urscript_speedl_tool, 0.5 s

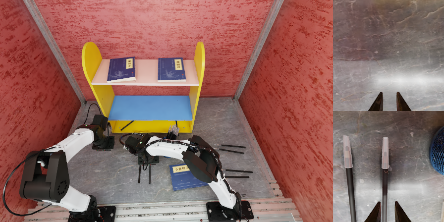R -90 813 359, 1 98 20, 100 -3 8, 19. L -320 780 424, -1 97 23, 100 0 3, 19. Camera 855, 0 75 66, 100 0 0

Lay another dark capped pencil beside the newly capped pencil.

speedl(in_tool([-0.074, 0.063, -0.050, 0.05, 0.04, -0.36]), a=5) # right
rq_move(203) # right
speedl(in_tool([0.000, 0.000, 0.000, 0.00, 0.00, 0.00]), a=5) # left
rq_move(202) # left
